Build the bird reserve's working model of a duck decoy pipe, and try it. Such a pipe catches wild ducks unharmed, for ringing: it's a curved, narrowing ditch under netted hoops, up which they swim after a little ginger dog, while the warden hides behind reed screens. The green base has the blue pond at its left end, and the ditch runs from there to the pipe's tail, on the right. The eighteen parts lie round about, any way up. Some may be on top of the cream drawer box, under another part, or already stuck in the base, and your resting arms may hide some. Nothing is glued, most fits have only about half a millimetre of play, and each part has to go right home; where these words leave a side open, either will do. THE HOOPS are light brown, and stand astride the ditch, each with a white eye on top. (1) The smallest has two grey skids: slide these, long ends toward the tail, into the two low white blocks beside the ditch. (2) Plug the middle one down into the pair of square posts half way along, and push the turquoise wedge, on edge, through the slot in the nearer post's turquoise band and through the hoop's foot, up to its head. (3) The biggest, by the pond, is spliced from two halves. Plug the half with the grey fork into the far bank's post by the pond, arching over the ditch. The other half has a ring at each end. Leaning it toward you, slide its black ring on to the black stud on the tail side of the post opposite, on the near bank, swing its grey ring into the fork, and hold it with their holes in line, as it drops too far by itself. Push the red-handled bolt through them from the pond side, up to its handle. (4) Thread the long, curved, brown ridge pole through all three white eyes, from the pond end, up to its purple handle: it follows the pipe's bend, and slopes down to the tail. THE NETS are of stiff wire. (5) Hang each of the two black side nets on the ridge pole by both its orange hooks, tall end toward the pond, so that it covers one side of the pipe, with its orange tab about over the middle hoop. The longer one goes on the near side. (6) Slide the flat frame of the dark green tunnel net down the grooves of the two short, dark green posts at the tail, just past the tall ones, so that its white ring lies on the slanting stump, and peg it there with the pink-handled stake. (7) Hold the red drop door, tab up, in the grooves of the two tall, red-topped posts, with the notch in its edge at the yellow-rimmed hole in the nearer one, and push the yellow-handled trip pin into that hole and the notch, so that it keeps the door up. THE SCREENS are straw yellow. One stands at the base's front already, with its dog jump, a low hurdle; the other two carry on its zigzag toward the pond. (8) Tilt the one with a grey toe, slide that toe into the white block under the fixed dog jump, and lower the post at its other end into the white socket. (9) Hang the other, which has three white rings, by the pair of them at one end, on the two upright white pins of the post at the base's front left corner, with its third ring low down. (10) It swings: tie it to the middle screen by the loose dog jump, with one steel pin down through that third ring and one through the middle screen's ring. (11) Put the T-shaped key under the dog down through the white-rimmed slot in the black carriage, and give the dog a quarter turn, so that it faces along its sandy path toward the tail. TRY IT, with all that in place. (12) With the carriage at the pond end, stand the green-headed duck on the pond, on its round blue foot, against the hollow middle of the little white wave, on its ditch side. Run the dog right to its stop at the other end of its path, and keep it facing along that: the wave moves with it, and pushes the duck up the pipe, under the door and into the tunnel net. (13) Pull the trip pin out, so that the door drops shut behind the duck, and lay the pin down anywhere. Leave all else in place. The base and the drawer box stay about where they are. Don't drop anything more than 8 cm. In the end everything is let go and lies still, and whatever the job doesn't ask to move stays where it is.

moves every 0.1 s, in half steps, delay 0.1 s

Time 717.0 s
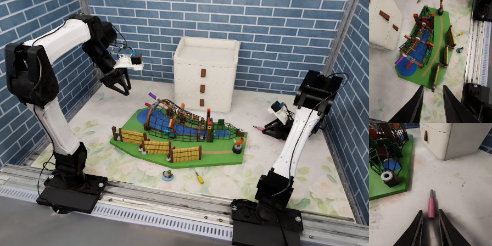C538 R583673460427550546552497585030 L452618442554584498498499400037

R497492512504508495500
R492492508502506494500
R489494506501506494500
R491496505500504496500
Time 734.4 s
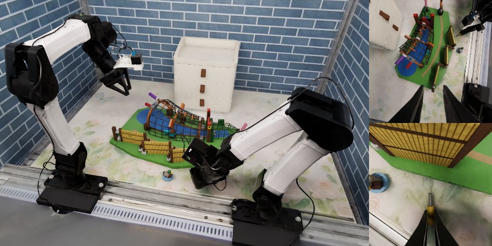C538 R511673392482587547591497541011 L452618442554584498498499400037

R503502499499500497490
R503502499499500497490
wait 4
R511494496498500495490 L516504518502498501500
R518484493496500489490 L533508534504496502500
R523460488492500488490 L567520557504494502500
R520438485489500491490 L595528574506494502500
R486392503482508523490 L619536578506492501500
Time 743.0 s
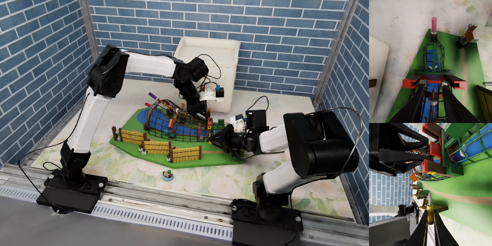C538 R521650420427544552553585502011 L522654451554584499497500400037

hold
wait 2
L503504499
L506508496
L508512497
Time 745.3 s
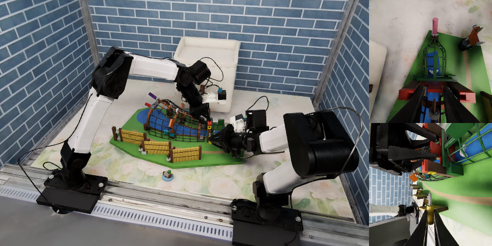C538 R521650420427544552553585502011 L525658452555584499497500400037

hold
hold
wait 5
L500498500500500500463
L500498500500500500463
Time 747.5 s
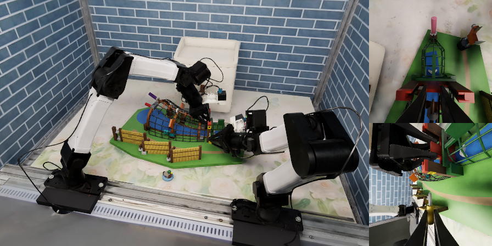C538 R521650420427544552553585502011 L525658451555584498497500400026

L500478500
L500474500
L501472498
L501470498
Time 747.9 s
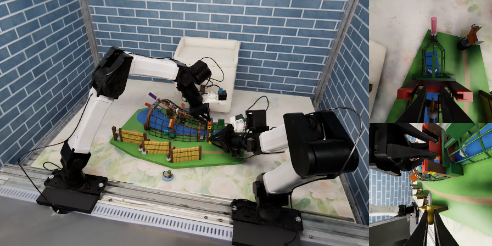C538 R521650420427544552553585502011 L525657451554584499497500400026

L501468498
L502468496
L501464498
L501462498
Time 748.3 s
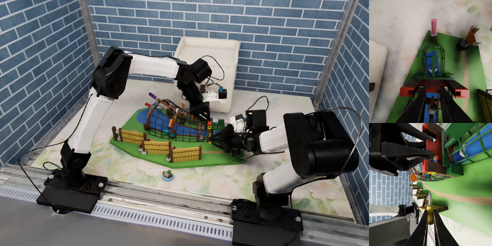C538 R521650420427544552553585502011 L525655451553585499497500400026

L501462498
L502462496
L501460498
L502460496
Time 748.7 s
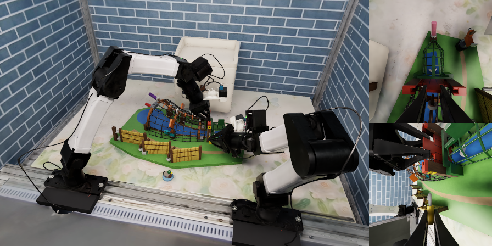C538 R521650420427544552553585502011 L525654451553585499497500400026

L502458496
L502456496
L501458498
L501456498
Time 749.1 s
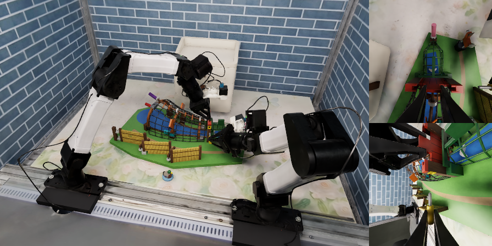C538 R521650420427544552553585502011 L525651451553585499497500400026

L503454499
L503456499
L503462497
L503470499501502494500
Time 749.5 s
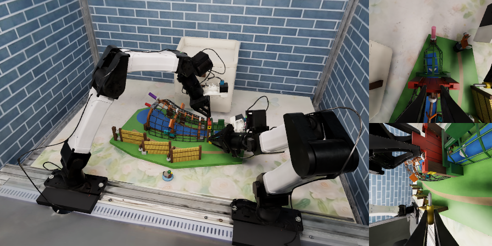C538 R521650420427544552553585502011 L525649451552585499497500400026

L503472499501502494500
L503472499501500494500
L503472499501500494500
L503474499
L503474499
L503480499
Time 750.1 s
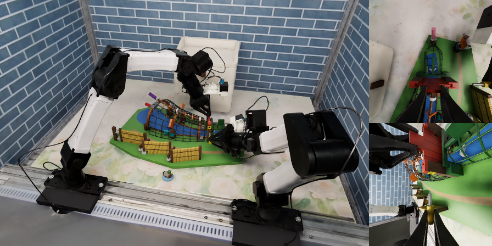C538 R521650420427544552553585502011 L525647451553585499497500400026

L503488499
L503498499
hold
hold
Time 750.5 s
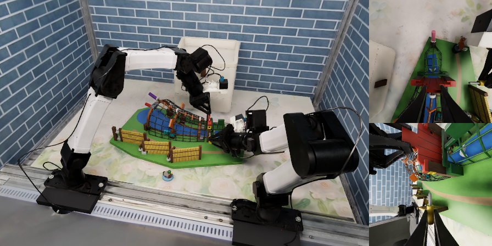C538 R521650420427544552553585502011 L525645451554584499497501400026

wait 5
R500500511
R501500522500502500490
R501500529
R501498529
R500498526
R500498524
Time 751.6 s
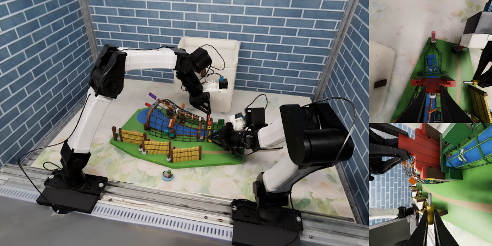C538 R521651423427545552553585500011 L525645451554584499497500400026

R500500524
R501500522502502501490
R500500520
R499498513
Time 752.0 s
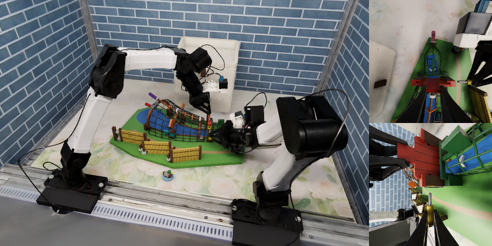C538 R522651427428545552553585500011 L525645451554584499497500400026

R499498508
R499500506
R500502504
hold
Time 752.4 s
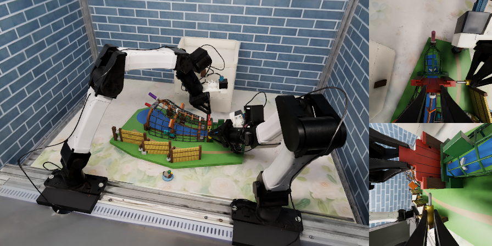C538 R521651427428545553553585501011 L525645451554584499497500400026

hold
hold
hold
hold
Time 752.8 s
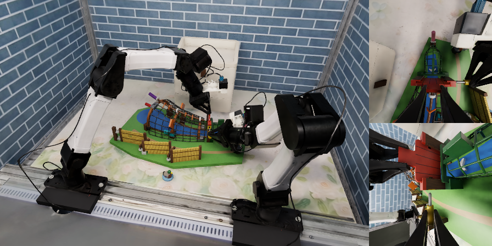C538 R521651428428544553553585501011 L525645451554584499497500400026

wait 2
R499500502
R497500503
R498500506
R497500507500502500490
R499500508
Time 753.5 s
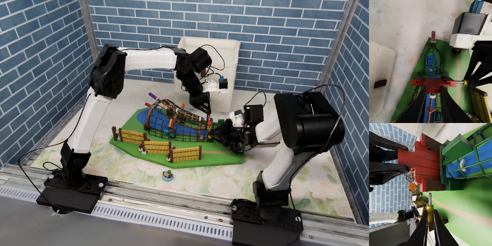C538 R522651429428545553553585500011 L525645451554584499497500400026

R498500510503502499490
R499498513
R500498515
R502498516
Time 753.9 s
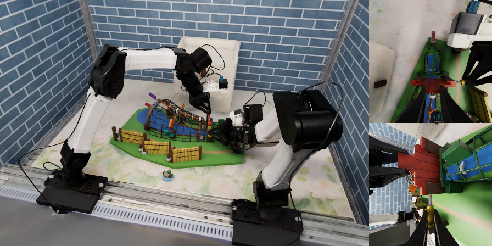C538 R521651430428544554552585500011 L525645451554584499497500400026

R500500515
R500500515
R501500513
R501498513
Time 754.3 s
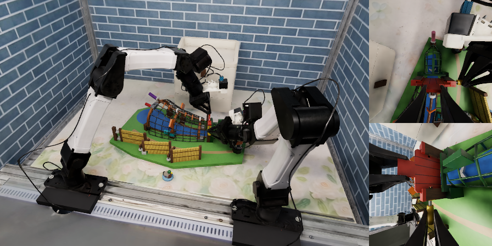C538 R521651433428544554553585500011 L525645451554584499497500400026

R501500513
R502500512
R501498507
hold
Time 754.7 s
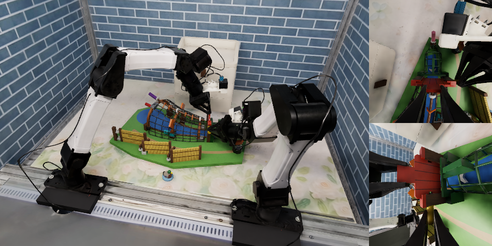C538 R522651435428544554552585500011 L525645451555584499497500400026

hold
hold
L500500500500500500514
L500500500500500500509
hold
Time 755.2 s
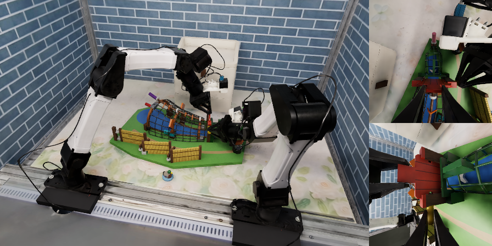C538 R522651435428544554552585500011 L526645452556583500497502400037

L492506494
L492506494498500506500
L492506494496500505500
L492506494496500505500
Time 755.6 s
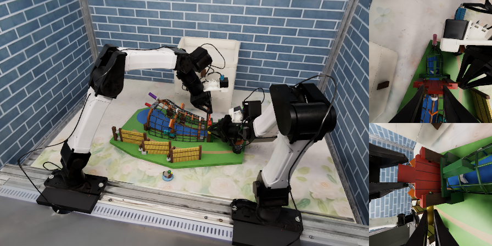C538 R522651435428544554553585500011 L526645452556583500497502400035

L493504495
L497502497
hold
hold
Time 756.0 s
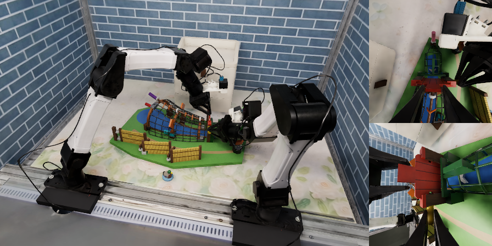C538 R522651435428544554553585500011 L525645451554584499497500400035

hold
L504498502
L504498502
hold
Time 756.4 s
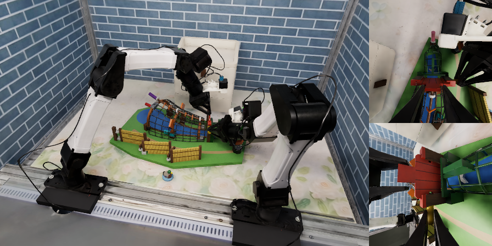C538 R522651435428544554553585500011 L525645451554584498497500400035

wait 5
L487490499499500502500
L471480496498500506500
L453460488495500511500
L435440483494500515500
L434422452494502524500
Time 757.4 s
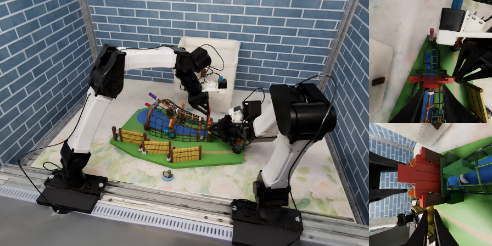C538 R522651435428544554553585500011 L521643450551586496498497400035

L437414418495504531500
L445440385500510541500
L449474360501514548500
L439516354502514555500
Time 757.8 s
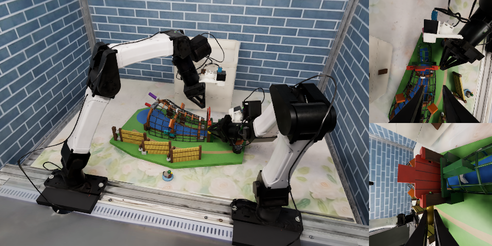C538 R522651435428544554553585500011 L518632436541591493492496400035

L427538366505512559500
L414546391512510558500
L411546405516510555500
R499500502500502500514 L411550418520512550500
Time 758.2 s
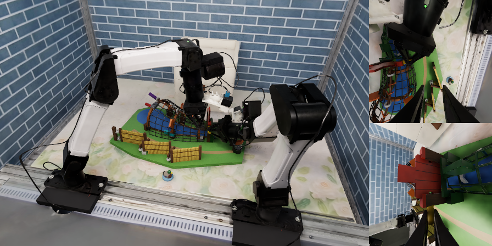C538 R522651435428544554553585500011 L510639414516598491483494402035

R499500502500502500509 L414554426524512545500
R507500488498500499507 L415572435526514542500
R514506469491494500500 L418588443528516536500
R521506457487494501500 L423598460524514530500
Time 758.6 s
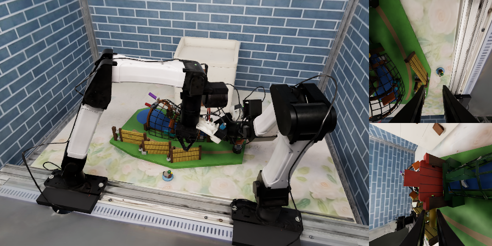C538 R524649436430543557553585502020 L498651399494600498473497404035

R519508445483492499500 L427600477521512522500
R512502438482490501500 L441576496517508516500
R506496435480488500500 L448554508515504511500
R512496442490480487508 L471522516511502505500
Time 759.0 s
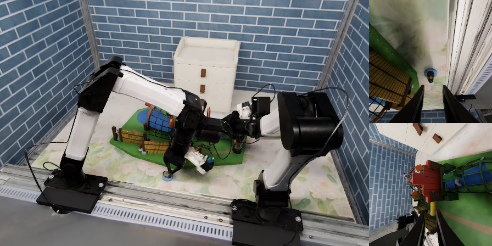C538 R529644433431543558554584502020 L488666393482598503468497405035

R518498449499474471508 L478506515509500504500
R526512465510464452506 L484496513509500504500
R526526474515456439500 L480494511509502504500
R528544480514446432500 L477494512508502506500
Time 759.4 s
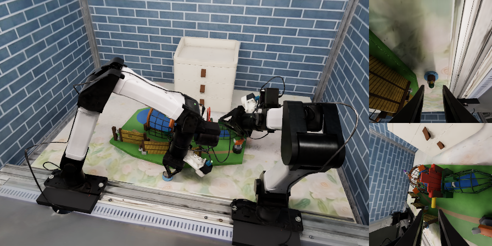C538 R533639432434549558566574513028 L489668394483598504468499405035

R533558479513440429500 L476494511508500506500
R533562473511434429500 L476494509506500507500
R532560466511428430500 L481496505504500506500
R531554459508420436500 L486498503502500505500
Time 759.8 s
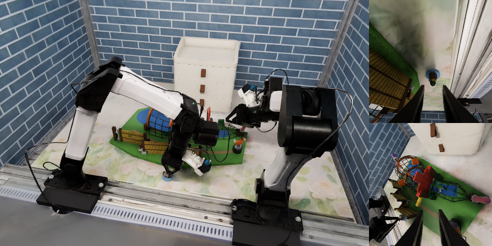C538 R541642435442565549581539544028 L487667395483598507467501406035

R531550454505416439500 L488500502
R529546447502410446500 L494500499
R526542439499406452500
R524538434495402461500
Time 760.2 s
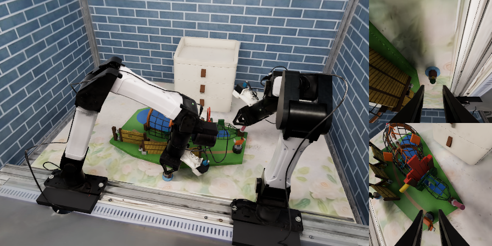C538 R549644437449578537566508575028 L485667395481598508467501406035

R522534429493402466500
R520528424491400474500
R518522418488398482500
R513520425488402488500
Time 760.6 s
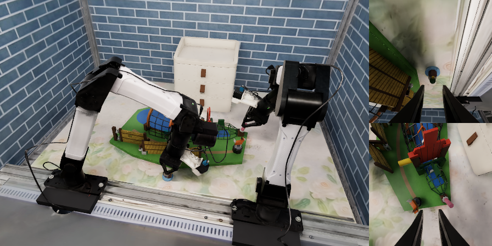C538 R557646436453586521527491596028 L485667395481598508467501405035

R508522431487410494500
R490532432481432503500
R475538432477452508500
R470532434474472509500
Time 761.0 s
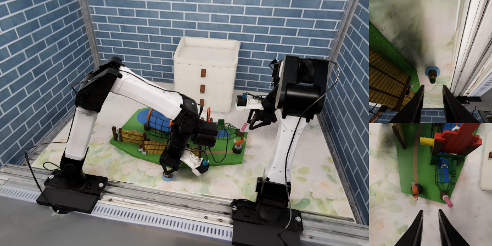C538 R561648435455589509492486599028 L485667395481598508467501405035

R471524442474484510500
R473520442472490510500
R473520442469492511500
R471520442469494511500
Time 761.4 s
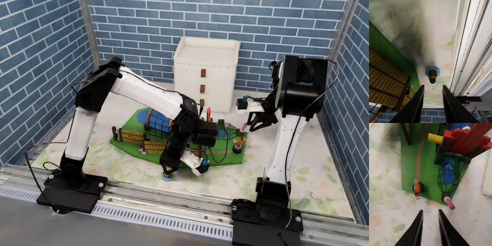C538 R561649435455589508487484598028 L485667395481598508467501405035

R471520442469494511500
R474516445472496510500
R480508456477498508500
R489500471484500506500
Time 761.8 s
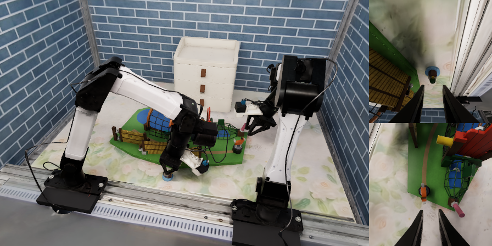C538 R558651430453588499485493599028 L485667395481598508467501405035

R493496482491500505500
R496498489496500505500
R495498496
hold
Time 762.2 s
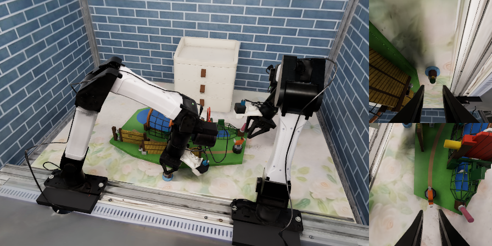C538 R558651427452587495484497599028 L485667395481598508467501405035

hold
hold
hold
hold
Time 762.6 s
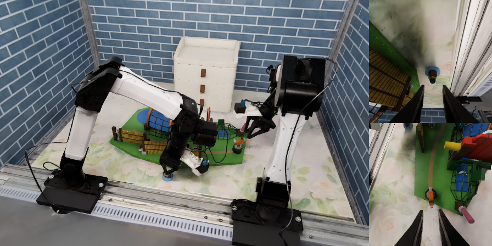C538 R557651427451587495484497599028 L485667395481598508467501405035

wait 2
L501512503500504500500
L500522504500506500500
L502532505502508501500
L498532504502508501500
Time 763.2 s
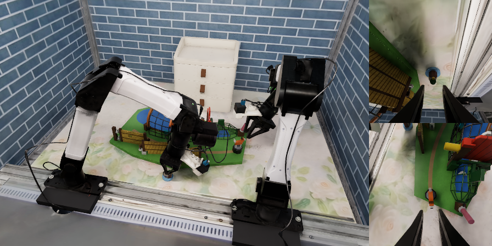C538 R557651427450587495485497599028 L486668395482598508467502406035

L496532505501508503500
L491532505500508504500
L489534504501508507500
L488536503500508509500
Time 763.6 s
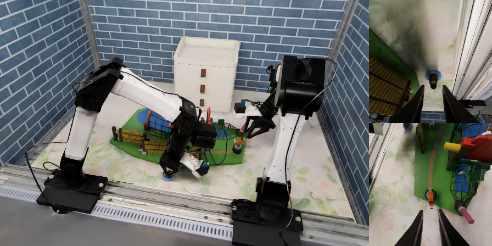C538 R557651427451587495485497599028 L486670396483598509465502406035

L488536503500508509500
L488536503500506509500
L488534503500506509500
L488530503500504509500
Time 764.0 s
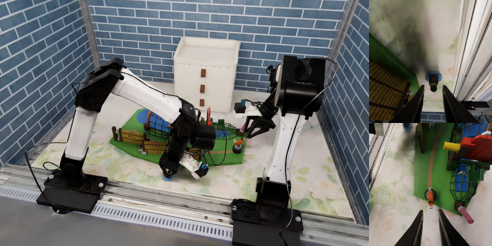C538 R557651428451587495485497599028 L485671396483598509464502407035

L488528502500504509500
L488528502500504509500
L488528502500504509500
L488524502500504509500
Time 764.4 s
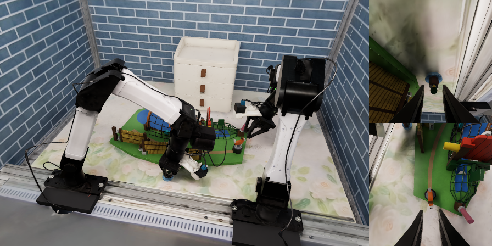C538 R557651428451587495485497599028 L485673396481598509463502407035

L495512502
hold
hold
hold
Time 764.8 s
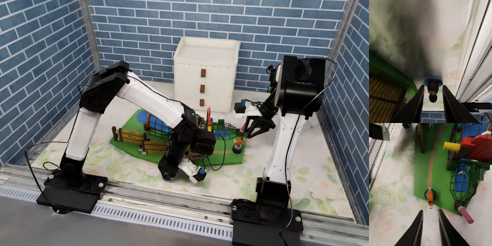C538 R557651428451587495485497599028 L484675396479597510462501408035

L501498498500500500465
L501498498500500500465
L500498500500498500481
L502498501500498500481
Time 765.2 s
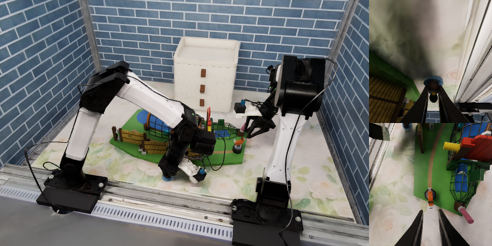C538 R557651428451587495485497599028 L484675396479597510461501408019

L502498501500498500481
hold
hold
hold
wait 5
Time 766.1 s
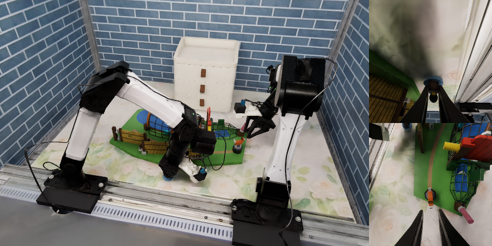C538 R557651428451587495485497599028 L484675396479597510461501408020

hold
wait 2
L492482499498500504490
L484464497499500506490
L480428500499496508490
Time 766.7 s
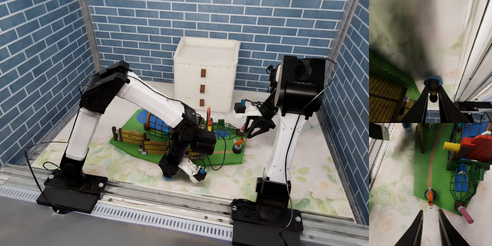C538 R557651428451587495485497599028 L483673396477597510462500408020

L482398501499492506490
L501366513500476496490
L513346525500460485490
L529354554499438473490
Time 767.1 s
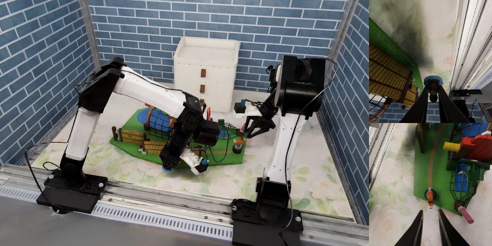C538 R557651428451587495485497599028 L486658398477597509469502405019

L538370573496424468490
L540398594494416465490
L543416606493416462490
L538438613491418461490
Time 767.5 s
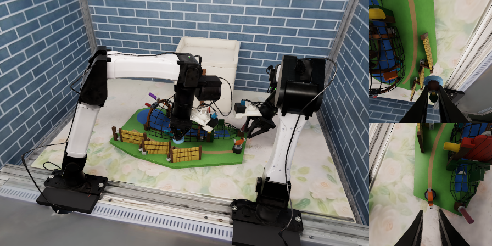C538 R557651428451587495485497599028 L496639415497600504510504401020

L536452618490420463490
L527458623492424464490
L525458629493426462490
L512458634494430463490
